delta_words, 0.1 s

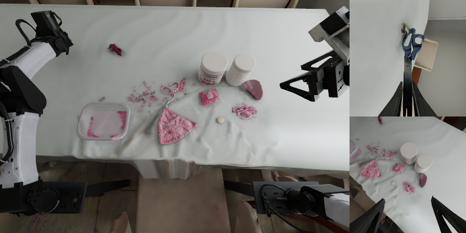R 300 294 225, -38 78 49, 80 1 60, 88. L -577 492 634, -55 40 74, -30 -91 27, 17. Camera 554, -1 93 37, 100 1 0

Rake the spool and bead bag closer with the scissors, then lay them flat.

R right 0 tipaway 0 open 1 L left 5 down 4 near 18 tipnear 2 ccw 8 tipleft 2 close 17
